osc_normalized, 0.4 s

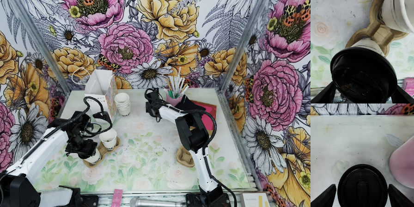R 536 -75 70, 70 2 -72, 1 -100 -1, 83. L 204 276 134, 3 3 -100, -18 -98 -4, 83. Camera -135 -59 896, 64 -1 -77, -2 -100 0

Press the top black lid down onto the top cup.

[0.000, 0.000, 0.000, 0.000, 0.000, 0.000, -0.78, 0.079, -0.012, 0.006, 0.009, 0.055, 0.008, -0.74]
